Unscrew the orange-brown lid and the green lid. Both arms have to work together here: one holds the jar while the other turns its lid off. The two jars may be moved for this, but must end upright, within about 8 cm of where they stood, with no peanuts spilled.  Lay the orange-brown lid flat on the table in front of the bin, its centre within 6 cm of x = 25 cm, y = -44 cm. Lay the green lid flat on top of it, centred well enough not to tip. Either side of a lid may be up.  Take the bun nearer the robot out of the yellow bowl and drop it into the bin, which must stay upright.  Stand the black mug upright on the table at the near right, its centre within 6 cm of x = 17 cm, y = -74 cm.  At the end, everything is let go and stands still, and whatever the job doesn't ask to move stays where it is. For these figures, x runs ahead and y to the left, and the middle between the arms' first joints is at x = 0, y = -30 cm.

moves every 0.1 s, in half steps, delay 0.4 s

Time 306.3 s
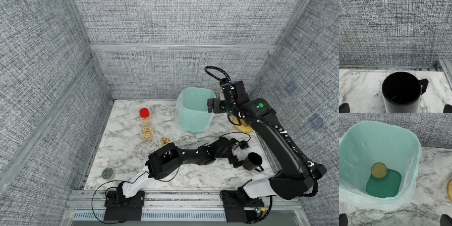C550 R559629376491564577599499512092 L602675328598521505505501400092

R499504504 L466584496486502532500
R497504503 L468588496486502532500
R497504503 L470592495486502532500
R499504504 L470590495487502530500
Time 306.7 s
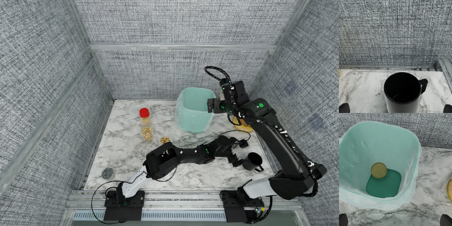C550 R559629376491564577599499512092 L600672328598522505505502400092

R499504504 L470588495487502530500
R497504505 L470588495487502528500
R497504505 L470588495487502530500
R497504505 L472586495487502528500
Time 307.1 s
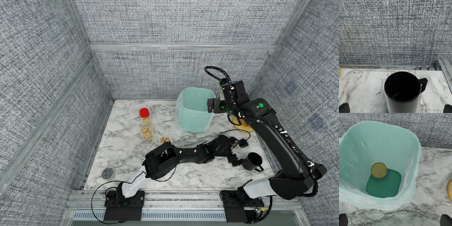C550 R559629376491564577599499512092 L600672329597523505505501400092

R497504503 L472584495489502528500
R497504503 L472584497489502528500
R497504503 L472584497487502528500
R497504503 L472584497487502528500
R497504503 L472584495487502528500
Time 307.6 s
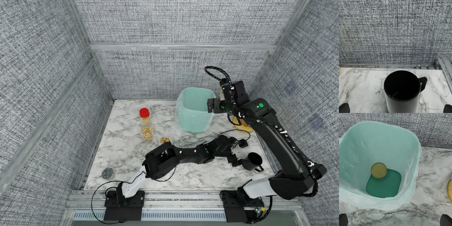C550 R559630376491564576599499512092 L600673329597523505504501400093

R499504504 L472584495487502528500
R499504504 L472584495487502528500
R499502504 L472584495487502528500
R499502504 L472584495487502528500
L476576496489502526500
L483558496491500520500
L491536496495500513500
L493528494496500509500
L493524494496500509500
L493524496496500509500
